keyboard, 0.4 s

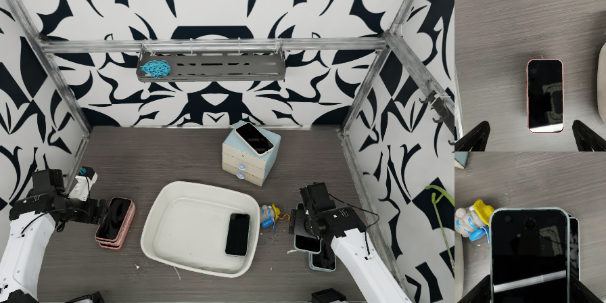R 240 762 325, 10 92 38, 98 -1 -22, 74. L -404 751 376, 5 88 47, 99 3 -16, 90. Camera 910, 0 78 62, 100 0 0

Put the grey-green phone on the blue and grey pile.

R> d37 f25 w2 i1 e1 x40
